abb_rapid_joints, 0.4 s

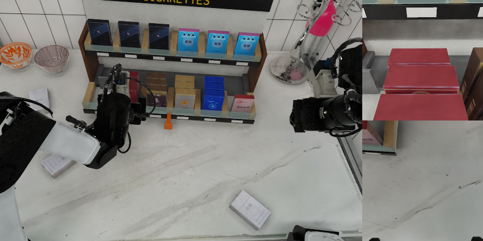R joints -8 63 66 -63 -3 -7, 264 -333 221, 50 -2 -87, -2 -100 1, 70. L joints -35 107 43 47 -29 -8, 431 99 116, 96 -8 -28, -9 -100 -1, 77. Camera -120 3 742, 59 -7 -80, -5 -100 5
T_ROB_R: MoveAbsJ [-7.9,63.1,66.0,-62.6,-3.0,-6.6], vmax, fine, tool0;
T_ROB_R: g_MoveTo 69.6;
T_ROB_L: MoveAbsJ [-35.0,107.0,42.9,47.1,-29.0,-8.2], vmax, fine, tool0;
T_ROB_L: g_MoveTo 77.2;

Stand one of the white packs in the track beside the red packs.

T_ROB_R: g_MoveTo 69.7;
T_ROB_L: MoveAbsJ [-31.7,85.9,50.1,0.3,-14.6,-11.0], vmax, fine, tool0;
T_ROB_L: g_MoveTo 78.4;
